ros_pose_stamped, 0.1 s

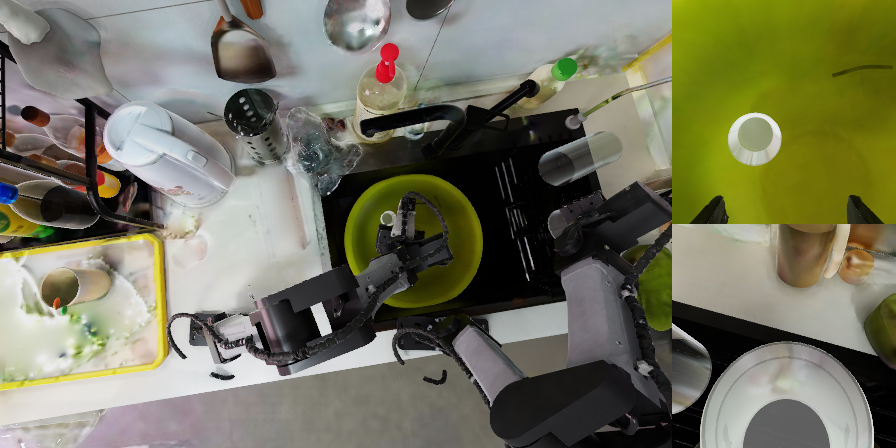R 248 -513 282, 29 -71 -64, -90 -43 6, 63. L 238 -152 101, 50 -13 -86, -15 -99 6, 66. Camera 150 -4 873, 13 2 -99, 1 -100 -2
right_pose: {position: {x: 0.2475, y: -0.5135, z: 0.2823}, orientation: {x: 0.771, y: -0.473, z: 0.345, w: 0.251}}
right_gripper: {position: 0.0632}
left_pose: {position: {x: 0.2380, y: -0.1522, z: 0.1007}, orientation: {x: 0.961, y: -0.066, z: 0.264, w: 0.050}}
left_gripper: {position: 0.0661}

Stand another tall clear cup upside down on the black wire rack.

right_pose: {position: {x: 0.2571, y: -0.5253, z: 0.3080}, orientation: {x: 0.748, y: -0.472, z: 0.389, w: 0.259}}
right_gripper: {position: 0.0226}
left_pose: {position: {x: 0.2410, y: -0.1266, z: 0.0896}, orientation: {x: 0.955, y: -0.093, z: 0.281, w: -0.015}}
